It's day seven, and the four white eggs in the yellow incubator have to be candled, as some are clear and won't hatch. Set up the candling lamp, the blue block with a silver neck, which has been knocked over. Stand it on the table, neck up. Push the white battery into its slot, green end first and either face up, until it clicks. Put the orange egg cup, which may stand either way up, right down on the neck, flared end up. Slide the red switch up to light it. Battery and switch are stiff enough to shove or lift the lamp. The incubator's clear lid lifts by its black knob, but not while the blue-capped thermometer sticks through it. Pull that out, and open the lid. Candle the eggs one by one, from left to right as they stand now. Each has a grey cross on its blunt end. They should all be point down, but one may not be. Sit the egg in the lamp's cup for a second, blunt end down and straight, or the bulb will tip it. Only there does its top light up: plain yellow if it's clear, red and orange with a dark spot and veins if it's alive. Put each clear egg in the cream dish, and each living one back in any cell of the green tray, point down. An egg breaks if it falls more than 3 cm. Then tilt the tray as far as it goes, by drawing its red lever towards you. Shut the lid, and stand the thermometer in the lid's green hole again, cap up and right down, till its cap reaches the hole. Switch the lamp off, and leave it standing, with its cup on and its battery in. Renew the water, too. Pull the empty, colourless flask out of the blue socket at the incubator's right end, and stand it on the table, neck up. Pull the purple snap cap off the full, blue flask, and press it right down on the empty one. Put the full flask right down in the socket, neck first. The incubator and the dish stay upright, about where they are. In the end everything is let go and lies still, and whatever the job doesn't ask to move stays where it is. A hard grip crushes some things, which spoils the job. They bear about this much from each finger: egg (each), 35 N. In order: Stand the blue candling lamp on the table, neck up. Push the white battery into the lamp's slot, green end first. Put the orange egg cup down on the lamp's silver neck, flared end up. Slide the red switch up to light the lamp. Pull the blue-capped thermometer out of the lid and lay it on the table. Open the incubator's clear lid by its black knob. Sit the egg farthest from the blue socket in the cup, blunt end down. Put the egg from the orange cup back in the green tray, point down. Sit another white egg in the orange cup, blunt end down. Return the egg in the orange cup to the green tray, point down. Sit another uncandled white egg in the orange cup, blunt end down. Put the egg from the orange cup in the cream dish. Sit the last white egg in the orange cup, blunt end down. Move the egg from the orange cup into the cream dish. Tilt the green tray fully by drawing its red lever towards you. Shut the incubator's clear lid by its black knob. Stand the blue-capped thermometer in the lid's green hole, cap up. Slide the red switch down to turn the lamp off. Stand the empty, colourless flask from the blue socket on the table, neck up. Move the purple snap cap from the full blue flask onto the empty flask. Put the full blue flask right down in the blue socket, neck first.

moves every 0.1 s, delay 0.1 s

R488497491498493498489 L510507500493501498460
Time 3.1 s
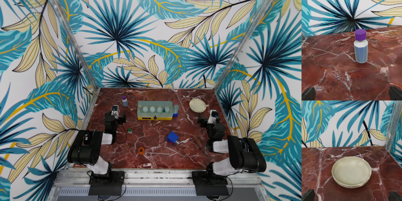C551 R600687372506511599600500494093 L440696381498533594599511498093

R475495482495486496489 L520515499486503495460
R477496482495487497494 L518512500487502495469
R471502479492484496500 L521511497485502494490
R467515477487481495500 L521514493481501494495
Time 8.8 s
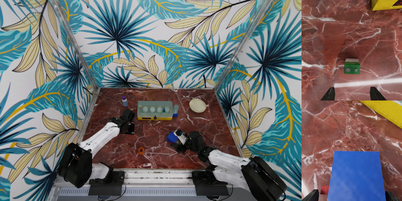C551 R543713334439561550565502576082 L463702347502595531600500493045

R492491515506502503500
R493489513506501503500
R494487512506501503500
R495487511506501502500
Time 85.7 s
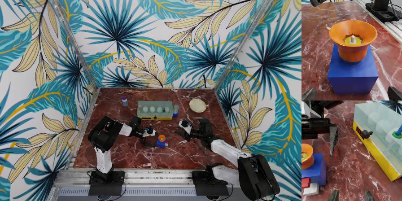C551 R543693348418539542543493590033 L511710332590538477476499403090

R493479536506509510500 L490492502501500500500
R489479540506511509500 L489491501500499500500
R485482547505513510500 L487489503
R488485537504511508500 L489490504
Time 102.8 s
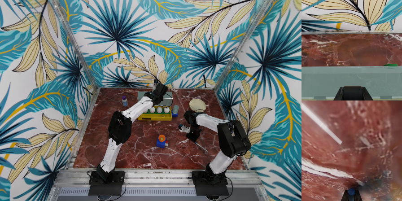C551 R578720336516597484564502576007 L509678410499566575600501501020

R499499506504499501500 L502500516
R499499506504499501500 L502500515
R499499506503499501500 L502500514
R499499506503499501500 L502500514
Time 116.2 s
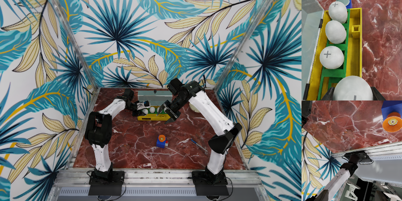C551 R515652338444580480571535439058 L493695377570570515503518402044

L513472492536513488500
L513471492536513488500
L513470491536514489500
L513471490536514489500
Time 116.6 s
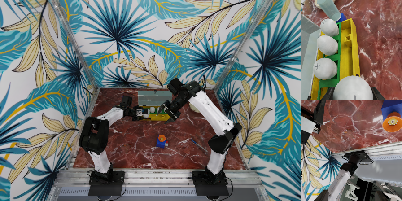C551 R515652338444580480571535439058 L495695371578558522495542409044

L513471489536514490500
L513471487536513490500
L513469487536513491500
L512468487536513491500
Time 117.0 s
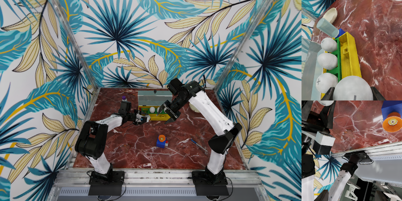C551 R515652338444580480571535439058 L497694365585546525488563423044

L512467487536512491500
L511467486536512492500
L511468485536511492500
L511467485537511492500
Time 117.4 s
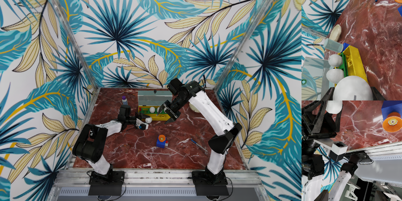C551 R515652338444580480571535439058 L500690359591534525484581444044

L511467485537510492500
L511466485536509492500
L510465485536508492500
L509464485537508492500
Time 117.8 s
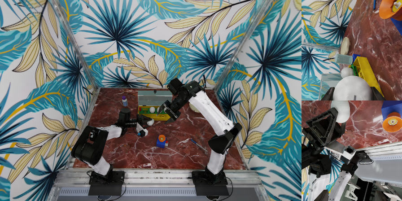C551 R515652338444580480571535439058 L503687353595523522485594469044

L509464485537507492500
L509464485537507492500
L509465484536506491500
L508464484536506491500
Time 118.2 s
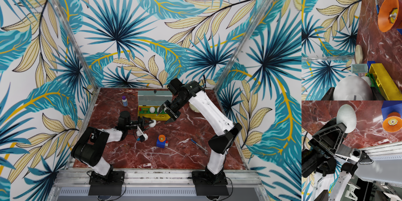C551 R515652338444580480571535439058 L506682348598511518489599497044

R500514507497499499500 L508465484535505491500
R501527514495499499500 L507467485533504491500
R501529515494499499500 L505472489527502492500
R497528511495499500500 L505473489526502491500
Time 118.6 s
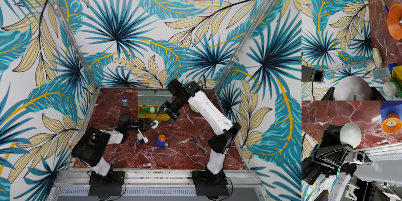C551 R516657339446581477572531438058 L509675343599501512497597525044

R493519506497498502500 L506473488527502491500
R491513501499498503500 L504480492521500492500
R490510501499498503500 L502485496515498494500
R487513498499498503500 L500489501509497496500
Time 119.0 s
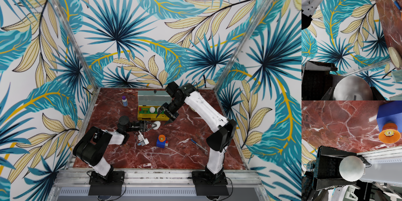C551 R515663341446581475572529437058 L510671339600493506504591542044

R485513495499499503500 L499491502506496497500
R486515495 L499492502504496498500
R489507497500500503500 L499493503503496498500
R491501499501500504500 L500493502503497498500
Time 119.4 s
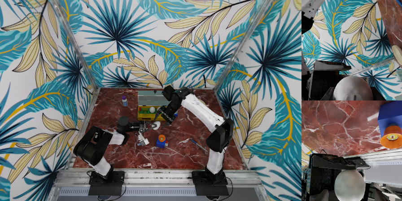C551 R512669339448581473573527438058 L510671339600492506504589545044

R492498499501500504500 L500493503502497498500
R492500497501500503500 L499494503502497498500
R492500496500500503500 L499496502
R493500496500500503500 L499497501
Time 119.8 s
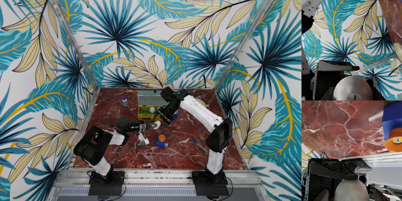C551 R510671339447580474573528438058 L510669339599490508505588547044

R493500496501501503500 L500498500
R495498497501501503500
R496495498501500503500
R498491499501500503500
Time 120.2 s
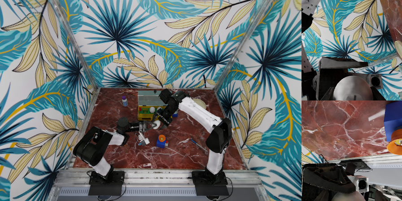C551 R508673338447580473573528438058 L510669339599490509505588548044

R499491499501500503500
R499491499
R499491499
R499492499
R499493499
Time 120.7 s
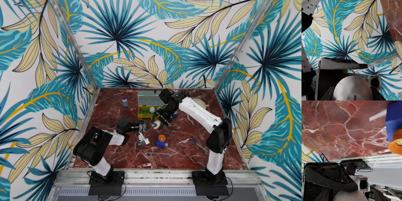C551 R508672338446580474573529438058 L510669339599490509505588547044

R499495499
R499498500
hold
hold
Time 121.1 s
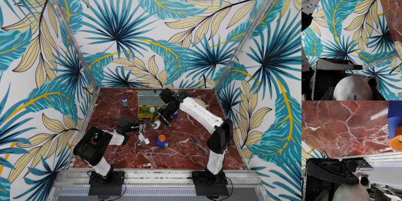C551 R508671338445579474572530438058 L510669339599490509505588547044

hold
R500500501500500500495
R500500501500500500495
R500500501500500500494
R500500501500500500494
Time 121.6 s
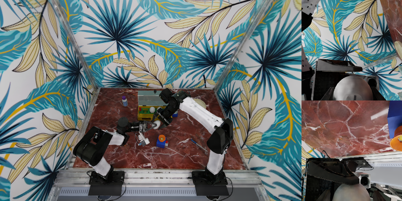C551 R508671338445579474572530438053 L510669339599490509505588547044

R500500501500500500494
R500500501500500500494
R500500500500500500494
R501501500500500500494
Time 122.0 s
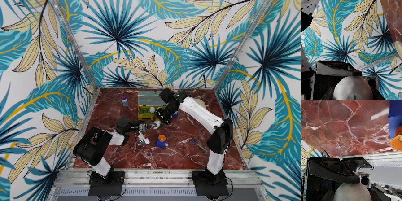C551 R508671338445579474572530438044 L510669339599490509505588547044

R500501501500500500494
R500501501500500500495
R500501500500500500495
R499501500500500500507
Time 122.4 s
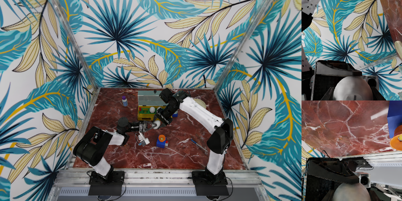C551 R508671338445579474572530438044 L510669339599490509505588547044

hold
hold
hold
L500500500499500500515
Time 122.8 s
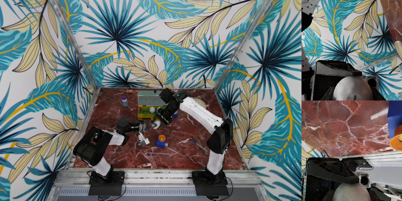C551 R508671338445579474572530438044 L510669339599490509505588547044

L500500500500500500515
L500501500499500501510
L500501500
hold
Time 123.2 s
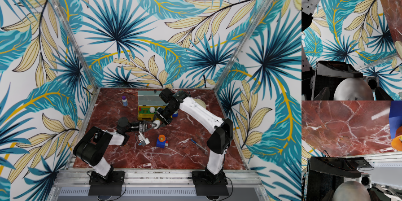C551 R508671338444579474572531438044 L510668339599490509505588547058

hold
L489503501
L478504501500499502500
R504504498505500494500 L471504499
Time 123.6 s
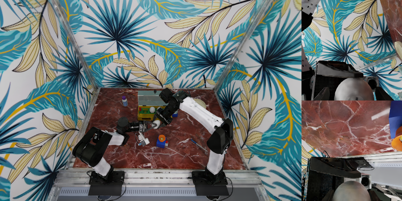C551 R508671338444579474572531438044 L509669340599490510504588547058

R506507496510500488500 L467504498500500502500
R509509494514500484500 L469504496500501502500
R511508494517501481500 L469504494500501502500
R515506496518502481500 L479502493
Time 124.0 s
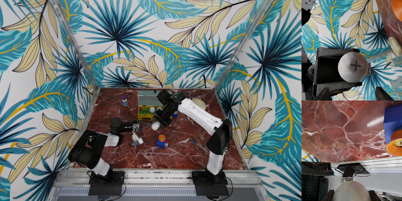C551 R508674336455587480577527442044 L498670340599492513501588547058

R517506499520502480500 L489501494
R518507500520503479500 L497500495500503501500
R519508500520503479500 L498501497
R519507500520503479500 L498501499
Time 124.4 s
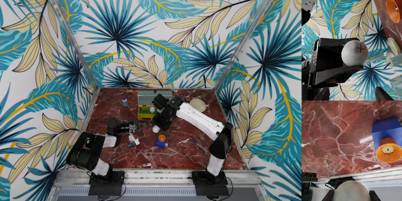C551 R510676334470595495581523446044 L496670339599493510501588547058

R521507501520503479500 L498502500
R521505503521503479500 L498502501
R522504503522503478500 L498501501
R522503503522503478500
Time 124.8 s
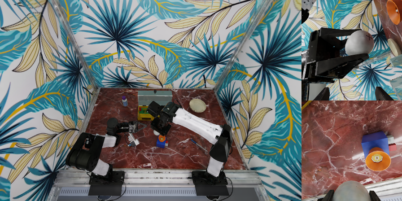C551 R512679332488599511585516450044 L496670338599493510501588547058

R523503503522503478500
R523504504522504478500
R524505504522504477500
R522507506520503480500
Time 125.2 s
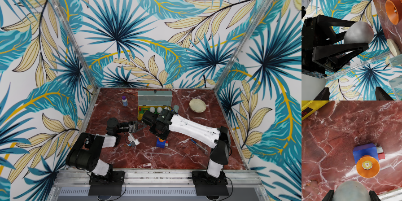C551 R515680330504596527587510452044 L495670339599494510501589546058

R519510507516503482500
R517512508513503484500
R515511508511502486500
R514510506511501487500
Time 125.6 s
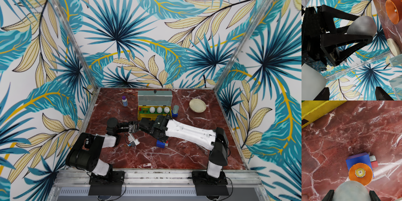C551 R517683330515592536587505451044 L495670339599494510501588547058

R513509505510501488500
R511507506510500490500
R509504506508500491500
R508502506507500493500
